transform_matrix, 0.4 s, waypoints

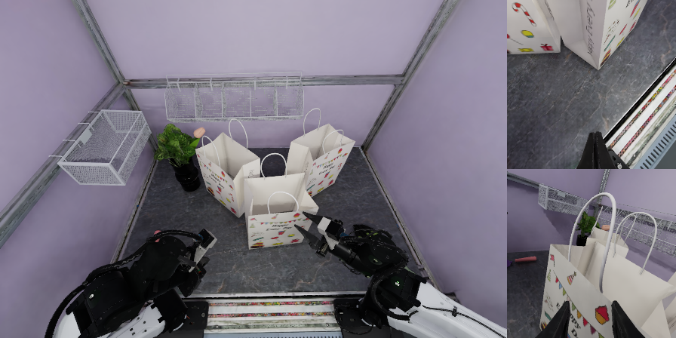R 190 -79 274, 63 78 2, 75 -61 26, 38. L 110 191 204, 45 -45 -77, -71 -70 0, 0. Camera -50 57 793, 64 -1 -77, -2 -100 0
right matrix: -0.215 0.749 0.627 0.190 0.152 -0.608 0.779 -0.079 0.965 0.262 0.017 0.274; gripper: 0.038
left matrix: 0.540 -0.710 0.452 0.110 -0.549 -0.704 -0.450 0.191 0.638 -0.005 -0.770 0.204; gripper: 0.000

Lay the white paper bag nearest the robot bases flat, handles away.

right matrix: -0.257 0.733 0.629 0.201 0.103 -0.627 0.773 -0.067 0.961 0.263 0.086 0.301
